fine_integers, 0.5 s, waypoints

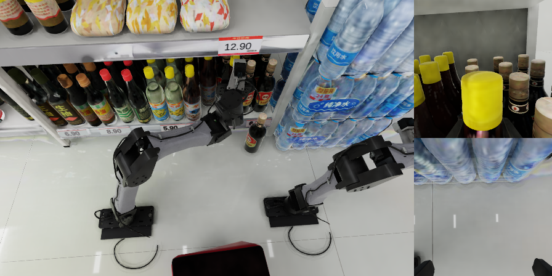R 103 -591 88, 46 1 -89, -1 -100 -2, 92. L 382 -100 227, 99 -9 14, -8 -99 -7, 34. Camera -168 22 787, 47 -3 -88, -7 -100 0
10250,-59074,8800,-30371,286,-7453,9200,38182,-10049,22683,20414,-1659,23629,3365

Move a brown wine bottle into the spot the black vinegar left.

10257,-59058,8820,-30363,298,-7465,9200,37912,-9499,24265,19843,-1003,23762,0
